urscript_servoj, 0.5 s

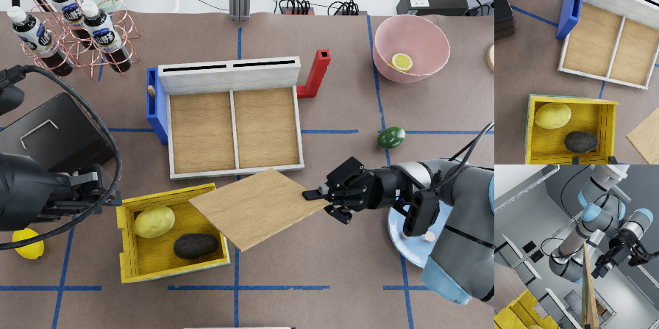R joints 34 -79 103 -137 244 162, 352 -129 261, -18 96 21, 68 -3 73, 5. L joints -36 -119 -143 -70 -114 -88, 321 170 370, 13 -31 -94, 24 -91 33, 30. Camera 229 -12 786, 33 -2 -95, -1 -100 2
servoj([0.5979, -1.3768, 1.8042, -2.3965, 4.2608, 2.8348]) # right
rq_move(241) # right
servoj([-0.6353, -2.0755, -2.4970, -1.2193, -1.9872, -1.5278]) # left
rq_move(166) # left

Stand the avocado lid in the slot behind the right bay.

servoj([0.5796, -1.0075, 1.3992, -1.9157, 4.4097, 3.8715]) # right
rq_move(255) # right
servoj([-0.7720, -2.0493, -2.5079, -1.5298, -2.0981, -2.7086]) # left
rq_move(167) # left
